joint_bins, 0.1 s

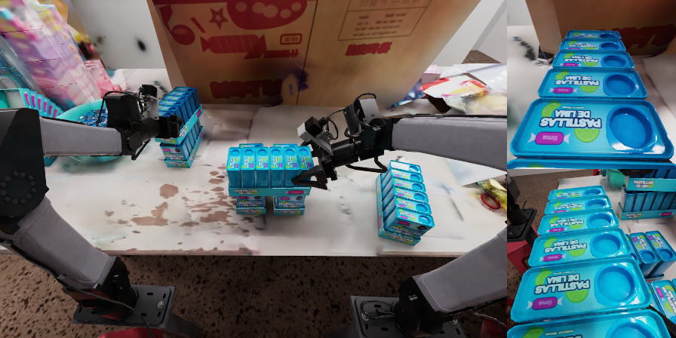R joints 14 90 60 -32 -58 -56, 293 -85 163, 3 89 -46, 100 -6 -5, 91. L joints 4 95 53 20 12 3, 487 314 165, 91 -14 -38, -14 -99 2, 81. Camera -81 -3 564, 67 5 -74, 5 -100 -3

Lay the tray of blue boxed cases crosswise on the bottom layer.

128 117 129 126 136 140 255 128 128 128 128 128 128 171
